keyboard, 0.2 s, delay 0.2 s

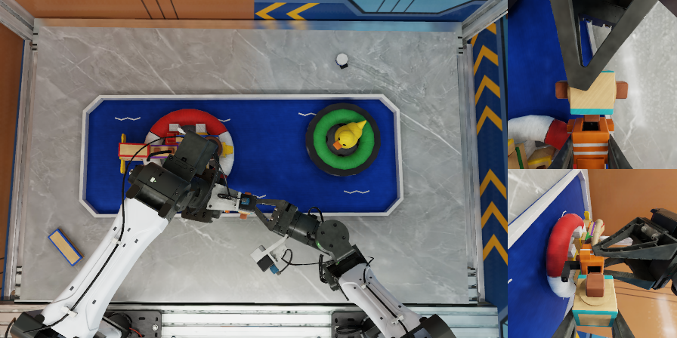R 5 733 -6, -89 16 42, -14 -99 8, 31. L -64 734 3, 40 91 -13, -19 -6 -98, 31. Camera 860, 1 100 10, 100 -1 0

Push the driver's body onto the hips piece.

R> a1 r3 w3 k1 q1 l2 x31 L> x31
